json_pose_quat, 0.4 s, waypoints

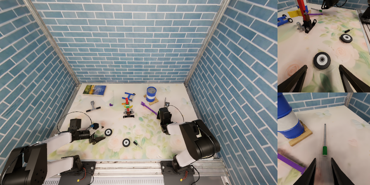R 374 -276 41, 81 -20 -55, -25 -97 -1, 37. L 203 189 43, 28 -81 -52, -94 -35 4, 77. Camera -53 -58 801, 64 -1 -77, -1 -100 1
{"right": {"position": [0.374, -0.276, 0.041], "rotation": [0.056, 0.874, -0.113, 0.469], "gripper": 0.037}, "left": {"position": [0.203, 0.189, 0.043], "rotation": [0.294, 0.721, -0.489, 0.394], "gripper": 0.077}}

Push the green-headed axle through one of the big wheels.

{"right": {"position": [0.379, -0.280, 0.050], "rotation": [0.071, 0.862, -0.132, 0.484]}, "left": {"position": [0.206, 0.189, 0.049], "rotation": [0.286, 0.709, -0.496, 0.411], "gripper": 0.078}}
